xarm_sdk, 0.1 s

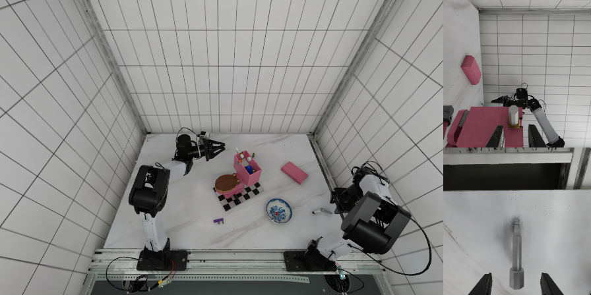R 202 -457 80, 0 7 -100, -100 3 0, 47. L 436 57 229, 26 -97 -1, 1 0 100, 23. Camera -119 57 882, 64 1 -76, 0 -100 0
right.set_servo_cartesian([202.4, -456.7, 79.8, 179.9, 4.0, -91.6])
right.set_gripper_position(424)
left.set_servo_cartesian([436.0, 57.4, 229.3, 90.3, 0.6, 14.8])
left.set_gripper_position(211)

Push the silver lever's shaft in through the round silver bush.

right.set_servo_cartesian([203.2, -454.5, 52.8, 179.9, 4.1, -91.2])
right.set_gripper_position(363)
left.set_gripper_position(203)
